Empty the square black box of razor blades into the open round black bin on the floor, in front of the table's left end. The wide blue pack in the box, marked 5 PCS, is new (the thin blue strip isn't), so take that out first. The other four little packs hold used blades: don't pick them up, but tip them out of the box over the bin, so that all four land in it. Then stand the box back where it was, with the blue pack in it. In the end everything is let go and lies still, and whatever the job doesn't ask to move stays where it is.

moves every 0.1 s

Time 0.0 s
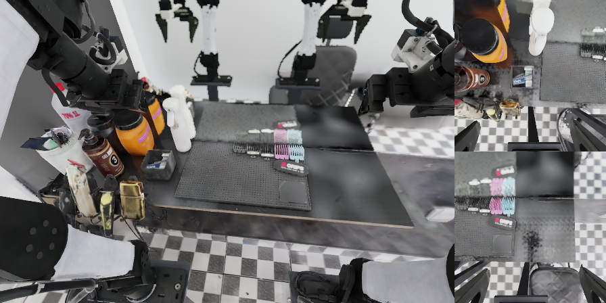C547 R574567334506587549599501486092 L440565343504587549600500491092

L500502501500498499460
L499504502499496499460
L498508505498491497469
L497511509497486496487
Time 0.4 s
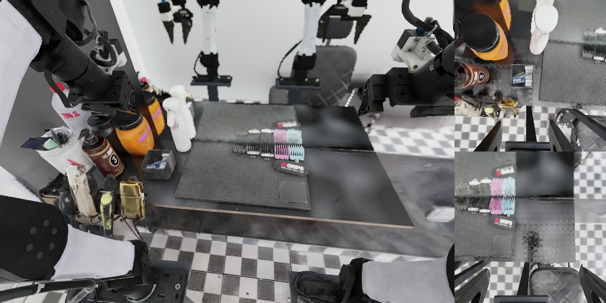C547 R574567334506587549599501486092 L440567343503588547600499496043

L496517512496480494494
L496521514495476493500
L496522513494474492500
L496522513494473492500
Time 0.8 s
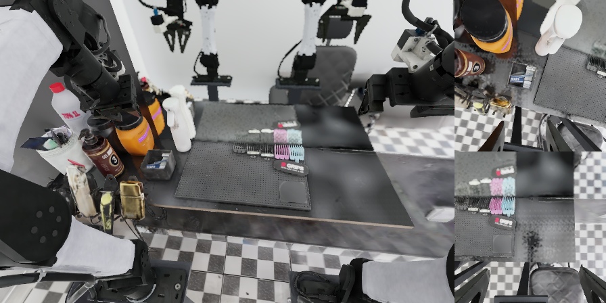C547 R574567334506587549599501486092 L439574347499591542598492518040

L496522512495472492500
L497522512496472493500
L497522511496471494500
L496523511496471494500
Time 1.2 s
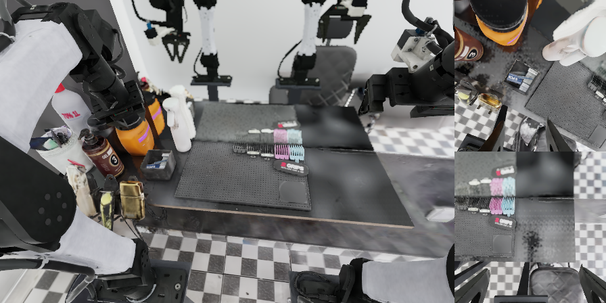C547 R574567334506587549599501486092 L438580350496593537590488541040

L496524510496470495500
L496524509496470495500
L497524509497470496500
L496524508497470497500
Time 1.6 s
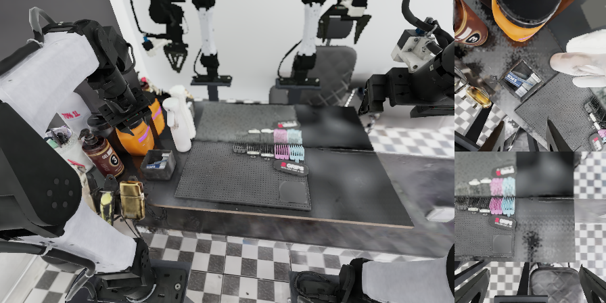C547 R574567334506587549599501486092 L437589354490595529572486568040

L496524507498470497500
L496525507498470498500
L496525506498470498500
L496525506498470499500
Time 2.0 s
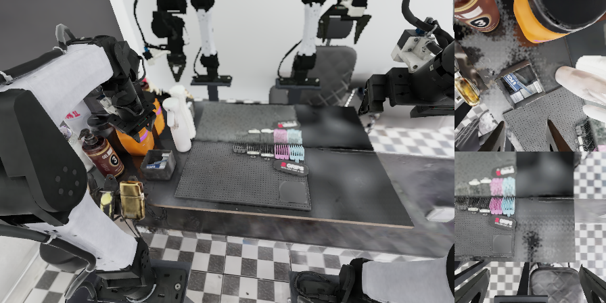C547 R574567334506587549599501486092 L437596356486596524552486584040

L496525505498470499500
L496525504499470500500
L497517502500478501500
L497515502500480501500
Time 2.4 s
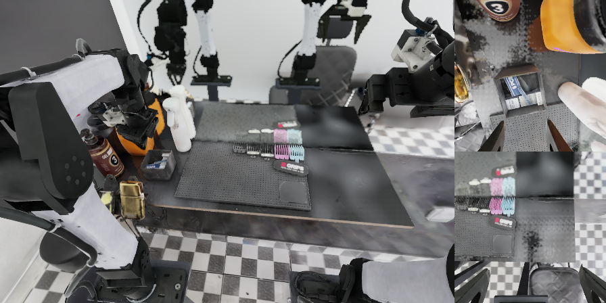C547 R574567334506587549599501486092 L436604358482597517525488596040

L497514503501481502500
L497517502500481502500
L498513501499486501500
L498510501500488501500
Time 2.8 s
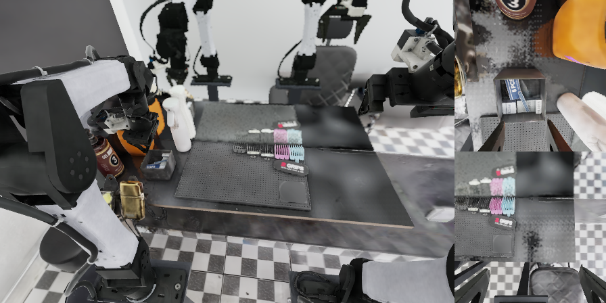C547 R574567334506587549599501486092 L435608358479597513510488599040

L498509502501490502500
L498511502500489502500
L498512501499489502500
L498509502499492501500
